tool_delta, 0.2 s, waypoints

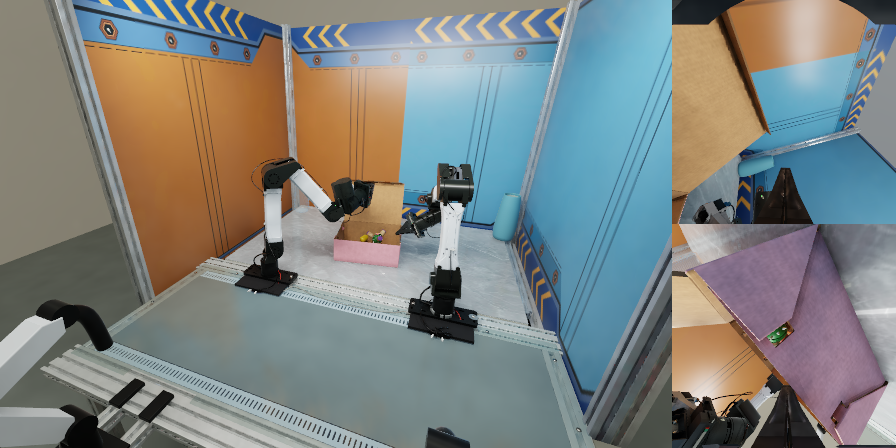R 255 527 1133, -79 56 25, 30 71 -63, 0. L 145 349 1207, 57 -21 80, 2 -96 -27, 0. Camera 634, 0 39 92, 100 0 0

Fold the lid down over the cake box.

R508527510490503506500 L497476476517471521500
